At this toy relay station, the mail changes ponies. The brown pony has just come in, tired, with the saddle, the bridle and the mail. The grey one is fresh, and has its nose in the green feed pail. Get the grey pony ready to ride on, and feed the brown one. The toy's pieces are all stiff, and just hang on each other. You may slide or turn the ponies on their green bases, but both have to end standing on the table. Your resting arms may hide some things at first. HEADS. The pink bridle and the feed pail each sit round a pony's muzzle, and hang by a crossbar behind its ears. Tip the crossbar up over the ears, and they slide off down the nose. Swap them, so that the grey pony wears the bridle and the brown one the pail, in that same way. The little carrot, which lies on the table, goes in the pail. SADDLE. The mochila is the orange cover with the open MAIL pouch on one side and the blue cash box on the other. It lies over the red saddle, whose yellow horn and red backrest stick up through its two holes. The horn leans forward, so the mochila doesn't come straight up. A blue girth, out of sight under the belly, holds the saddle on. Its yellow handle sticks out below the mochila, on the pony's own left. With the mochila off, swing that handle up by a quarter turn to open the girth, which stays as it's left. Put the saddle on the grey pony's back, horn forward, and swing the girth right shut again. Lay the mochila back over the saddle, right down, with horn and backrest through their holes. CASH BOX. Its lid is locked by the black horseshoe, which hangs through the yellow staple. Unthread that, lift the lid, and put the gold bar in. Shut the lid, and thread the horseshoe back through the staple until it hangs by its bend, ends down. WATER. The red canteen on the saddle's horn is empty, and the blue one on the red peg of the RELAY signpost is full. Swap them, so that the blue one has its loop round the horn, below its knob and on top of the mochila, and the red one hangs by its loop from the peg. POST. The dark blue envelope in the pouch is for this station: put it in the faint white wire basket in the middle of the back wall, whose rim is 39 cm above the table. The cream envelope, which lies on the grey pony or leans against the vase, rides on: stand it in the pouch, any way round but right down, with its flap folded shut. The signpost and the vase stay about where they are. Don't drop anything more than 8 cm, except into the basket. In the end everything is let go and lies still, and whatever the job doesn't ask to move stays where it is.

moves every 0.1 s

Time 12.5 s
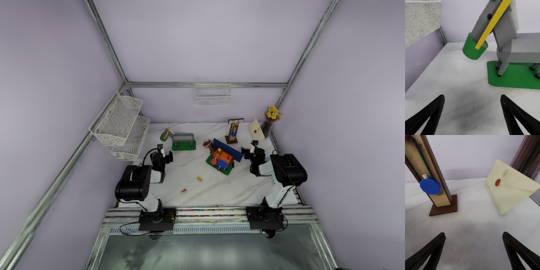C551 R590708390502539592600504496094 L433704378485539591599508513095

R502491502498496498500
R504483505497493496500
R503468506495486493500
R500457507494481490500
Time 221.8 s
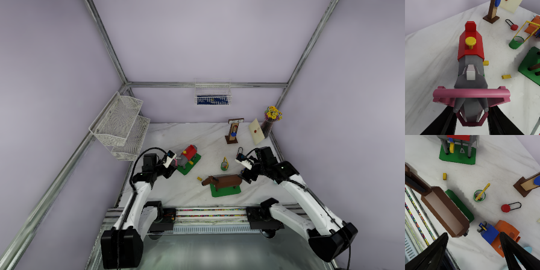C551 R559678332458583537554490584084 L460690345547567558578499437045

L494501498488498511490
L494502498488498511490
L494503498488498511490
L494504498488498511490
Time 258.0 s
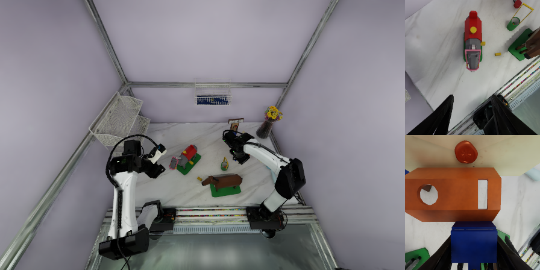C551 R563686357529593525559503420056 L447663330531586540579500439064

R475476512501478497490
R478480510500482497490
R473478511501480499490
R470478510501478500490
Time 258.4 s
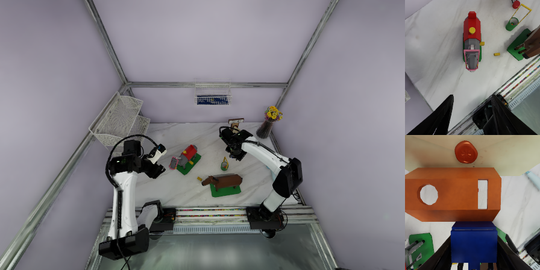C551 R556680360524592530574503432056 L448663329531586540579500438064

R476482508501482500490
R471480508501480501490
R468479508501478501490
R460475509502475502490
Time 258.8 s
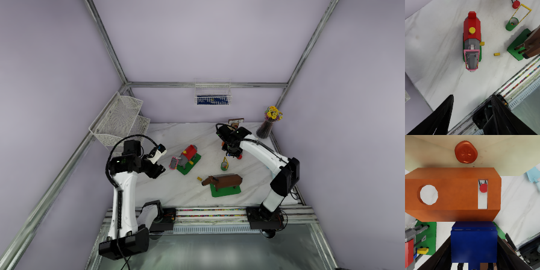C551 R548675362516593534586504448056 L448663329531586540579500438064

R456473508503472503490
R457474505503472502490
R458476503503472502490
R459478502503471502490
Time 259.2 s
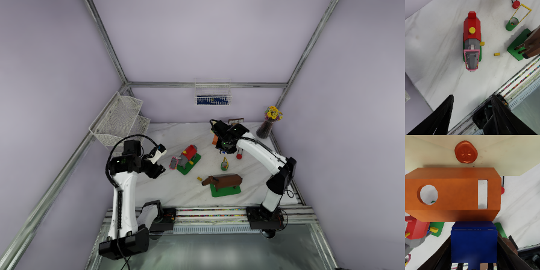C551 R535668363503592538596507473056 L448663329531586540579500438064

R459479501503471502490
R459480501504471502490
R458480501504471502490
R458482500505471501490
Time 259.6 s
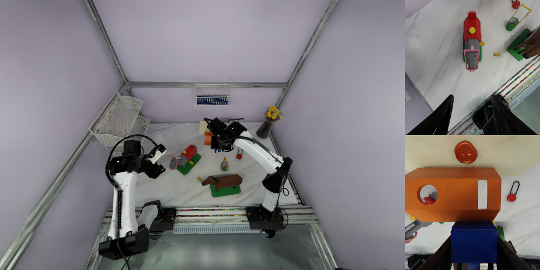C551 R525663362492592538600508501056 L448663329531586540579500438064

R458483500505470501490
R459486499505470501490
R459487499505470501490
R460490499506471500490
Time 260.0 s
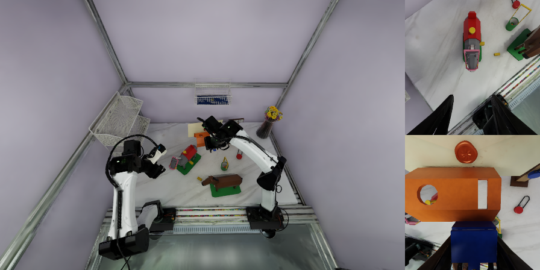C551 R515660362483591537596506529056 L448663329531586540579500438064

R459493499506471500490
R460498500506471499490
R461501502506471498490
R463507504506471496490
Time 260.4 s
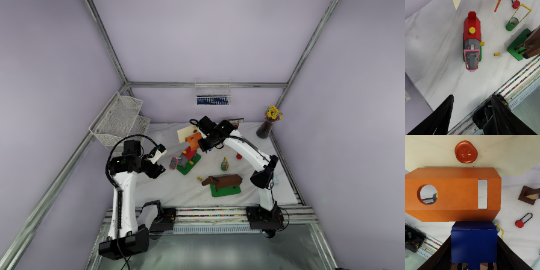C551 R506662362478592534585501553056 L448663329531586540579500438064

R465511505506471495490
R469519508505473493490
R474522509505476493490
R479516508504482496490
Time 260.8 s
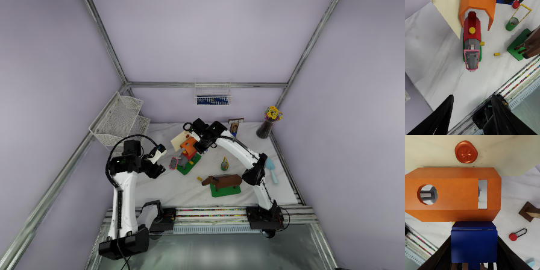C551 R500670364480594529569492572056 L448663329531586540579500438064

R484513507504487498490
R485510507504491501490
R486509507504494503490
R487510507504497504490
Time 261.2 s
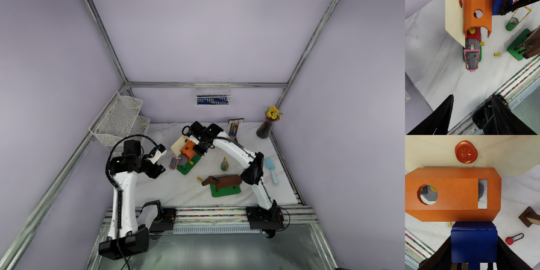C551 R500677364483595527562489578056 L448663329531586540579500438064

R486504508504498506490
R488498507505499506490
R492495504504499505490
R493495503503500505490
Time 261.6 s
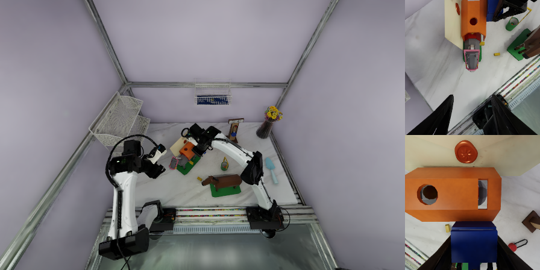C551 R498681366482594528561489578056 L448663329531586540579500438064

R496495502503500504490
R497495501502500503490
R498493500502500503490
R498490500502500503490
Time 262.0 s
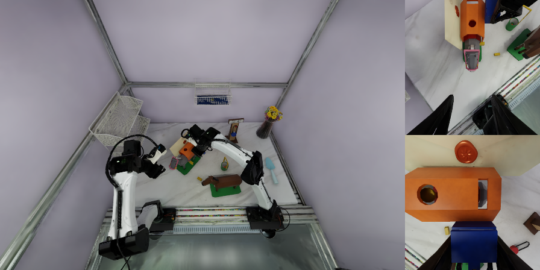C551 R497683366481594529561489578056 L448663329531586540579500438064

R499490500502500503490
R499489499502500503490
R499488499502500503490
R499486499502499503490
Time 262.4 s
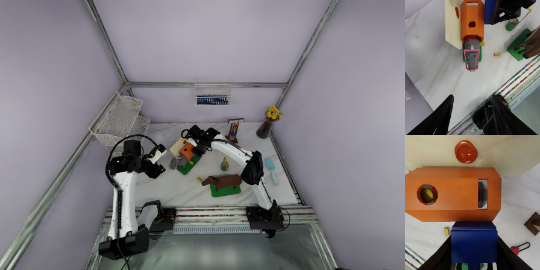C551 R497684366481594529561489578056 L448663329531586540579500438064

R499486499502500503490
R499487499502500503490
R498490500
R498495501
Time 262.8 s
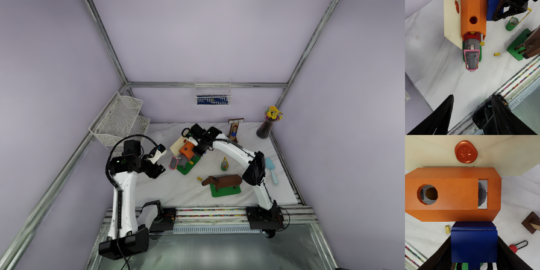C551 R498680366480593530561488578056 L448663329531586540579500438064

R497500502
R496502502
R496502502
R497502502
R496502502
R497502502
R497502502
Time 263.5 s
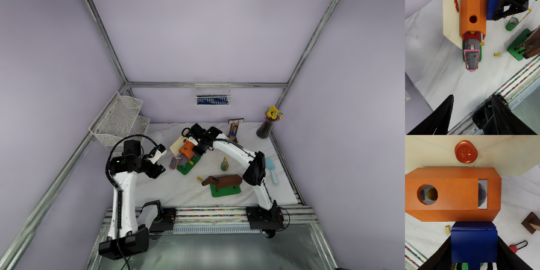C551 R497680366479593530562488578056 L448663329531586540579500438064

R497502502
R498503501
R499503500
R499503500
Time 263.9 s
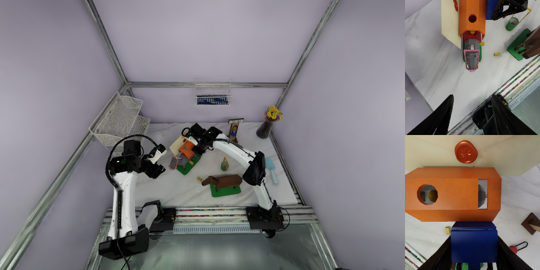C551 R497679366478593531562488578056 L448663329531586540579500438064

R499503500
R500503500
R500503500
R500503500
R498506498
R496509496499500498490
R496512495
R495515494499500497490
R496513495
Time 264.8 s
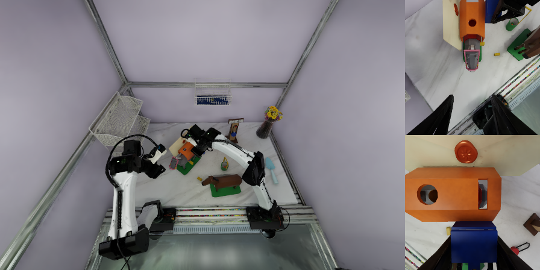C551 R496682365479593530561489578056 L448663329531586540579500438064

R497512497
R498512498
R499513499501501497490
R499510499501500497490
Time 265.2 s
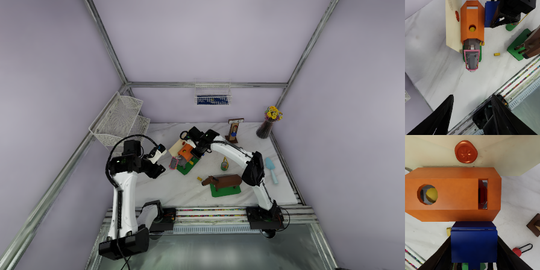C551 R495684364480594529561488579056 L448663329531586540579500438064

R500503500
R501500502502500499490
R502500502
R502500502
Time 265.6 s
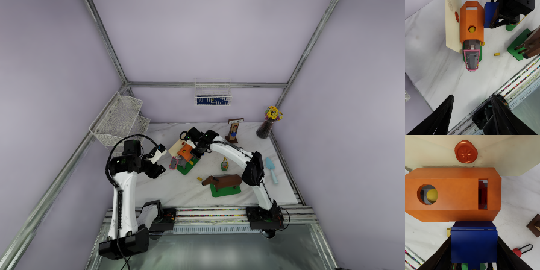C551 R495685364480593530561488579056 L448663329531586540579500438064

R502500501
R503500501
R503500501
R503500501
